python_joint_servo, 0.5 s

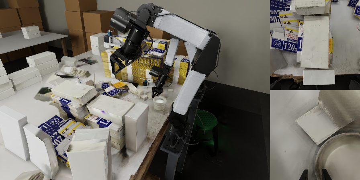R joints 6 113 32 9 -9 -24, 292 -173 30, 30 19 -94, 52 -85 -1, 21. L joints 14 76 97 -85 7 12, 268 273 432, 46 -2 -89, -1 -100 2, 95. Camera -103 822 715, 42 -75 -51, -87 -49 0
right.servo_j([0.101, 1.968, 0.554, 0.164, -0.162, -0.425])
right.gripper.move(0.021)
left.servo_j([0.241, 1.329, 1.697, -1.478, 0.129, 0.210])
left.gripper.move(0.095)

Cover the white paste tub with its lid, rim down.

right.servo_j([0.102, 2.060, 0.555, 0.271, -0.161, -0.414])
right.gripper.move(0.023)
